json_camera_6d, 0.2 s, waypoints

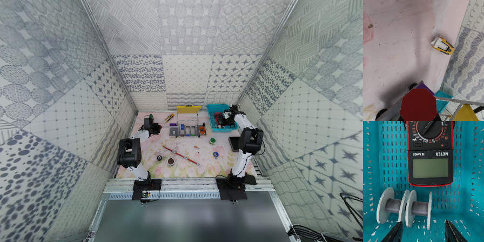R 416 29 981, -1 30 95, 100 -1 1, 49. L -204 59 966, 33 -10 94, -1 -100 -10, 18. Camera 887, 0 -63 -77
{"right": {"position": [0.416, 0.029, 0.981], "rotation": [-0.010, -0.953, 0.304, 1.000, -0.008, 0.009], "gripper": 0.049}, "left": {"position": [-0.204, 0.059, 0.966], "rotation": [-0.944, -0.021, 0.329, -0.012, -0.995, -0.098], "gripper": 0.018}}

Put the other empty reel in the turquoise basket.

{"right": {"position": [0.416, 0.030, 0.981], "rotation": [-0.010, -0.953, 0.304, 1.000, -0.008, 0.009], "gripper": 0.050}, "left": {"position": [-0.204, 0.059, 0.966], "rotation": [-0.944, -0.021, 0.329, -0.012, -0.995, -0.098], "gripper": 0.004}}
